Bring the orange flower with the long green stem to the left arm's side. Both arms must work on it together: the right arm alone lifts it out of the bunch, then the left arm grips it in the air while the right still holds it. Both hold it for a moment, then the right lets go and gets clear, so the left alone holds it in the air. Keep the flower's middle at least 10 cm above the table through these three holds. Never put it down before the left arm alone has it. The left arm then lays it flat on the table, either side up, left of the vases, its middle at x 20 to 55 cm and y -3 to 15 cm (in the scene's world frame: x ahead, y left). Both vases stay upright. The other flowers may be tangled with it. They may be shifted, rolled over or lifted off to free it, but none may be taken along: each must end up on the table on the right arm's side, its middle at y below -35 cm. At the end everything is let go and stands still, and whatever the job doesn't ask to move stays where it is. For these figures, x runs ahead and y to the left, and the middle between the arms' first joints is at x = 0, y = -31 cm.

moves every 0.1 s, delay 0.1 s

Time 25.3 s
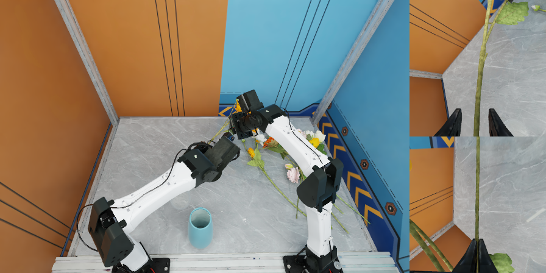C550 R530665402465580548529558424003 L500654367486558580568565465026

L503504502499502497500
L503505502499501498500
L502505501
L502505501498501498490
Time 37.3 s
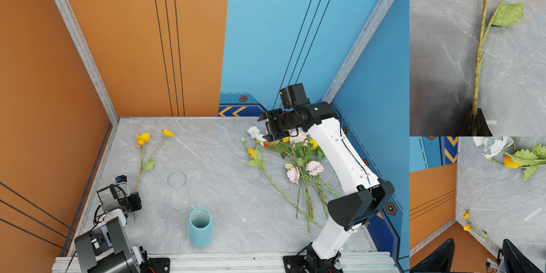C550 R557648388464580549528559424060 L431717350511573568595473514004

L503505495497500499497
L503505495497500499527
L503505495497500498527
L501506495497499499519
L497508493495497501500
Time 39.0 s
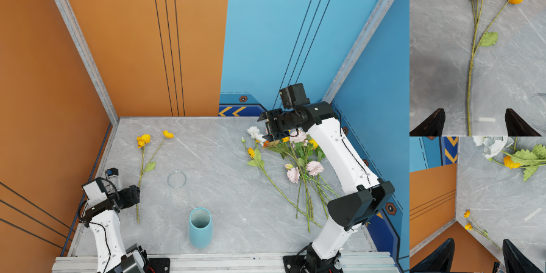C550 R557648388464580549528559424060 L431697344512574566595472515070

L501494499
L499493501
L499492502
L498492503
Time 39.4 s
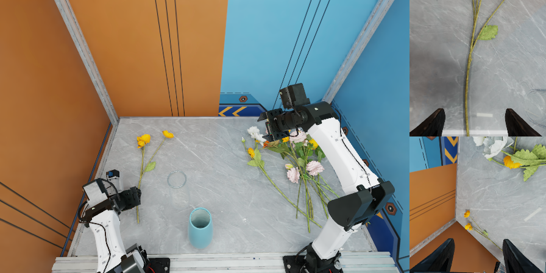C550 R557648388464580549528559424060 L432697343513575564595471515070

L498492503
L498492503
L498492503
L498492503
L498492503
L498492503
L498493503
L499495502
L499497501
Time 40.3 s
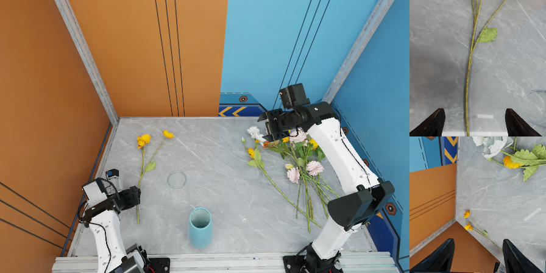C550 R557649388464580548528559424060 L431696344512575565595472515070

L500497501
L500497501
L499497501
L500497501
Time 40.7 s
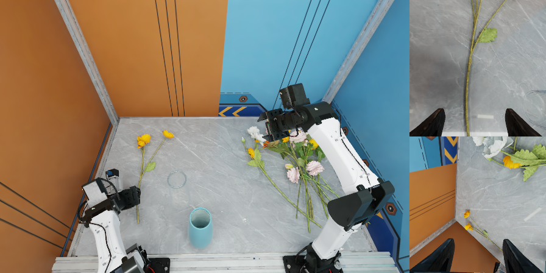C550 R557649388464580548528559424060 L431696344512575566595472515070

L500498501
L500498501
L500498501
L500498501
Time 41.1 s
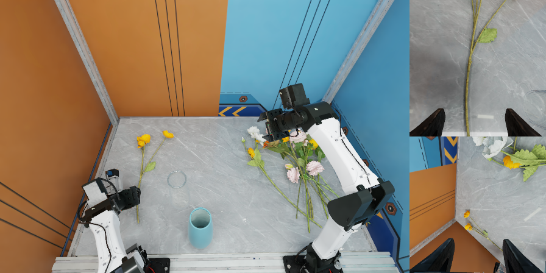C550 R557649388464580548528559424060 L431696344512575566595472515070

L500498501
L499498501
L499498501
L500498501
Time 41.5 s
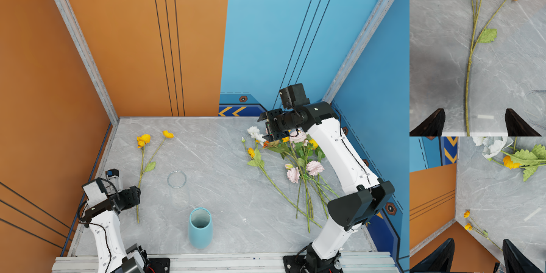C550 R557649388464580548528559424060 L431696344512574566595472515070

done
